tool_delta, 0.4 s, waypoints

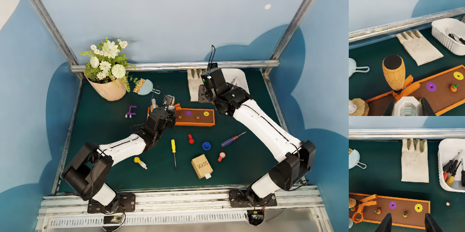R 146 660 502, -6 69 73, 100 3 6, 41. L -10 764 472, 37 37 86, 92 1 -40, 28. Camera 935, 1 87 49, 100 -1 0

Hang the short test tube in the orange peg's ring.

R497502502498499499501 L480498515498513503472
